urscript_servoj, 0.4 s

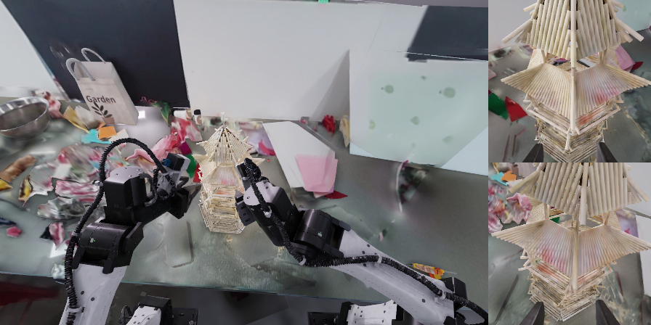R joints 63 84 93 -42 31 12, 265 40 361, 80 40 -46, 49 -87 9, 40. L joints -5 55 74 -46 24 12, 275 183 364, 77 -49 -42, -54 -84 0, 41. Camera -51 44 849, 64 0 -77, 3 -100 2
servoj([1.0911, 1.4635, 1.6315, -0.7332, 0.5455, 0.2131]) # right
rq_move(145) # right
servoj([-0.0943, 0.9668, 1.2978, -0.8096, 0.4230, 0.2032]) # left
rq_move(144) # left

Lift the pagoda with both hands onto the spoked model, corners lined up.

servoj([1.1281, 1.4284, 1.6656, -0.8279, 0.5865, 0.2727]) # right
rq_move(143) # right
servoj([-0.0393, 0.9506, 1.3672, -0.9426, 0.4778, 0.2537]) # left
rq_move(141) # left
